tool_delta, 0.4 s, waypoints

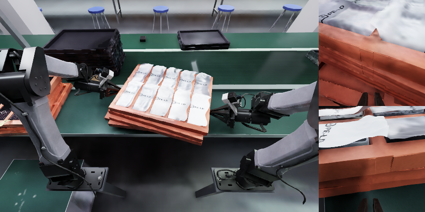R 238 490 341, -85 35 39, 42 2 91, 9. L -211 479 476, 92 37 14, 15 0 -99, 9. Camera 561, -1 79 61, 100 1 0

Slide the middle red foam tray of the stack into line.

R494498505501500499501 L488502505500503499499
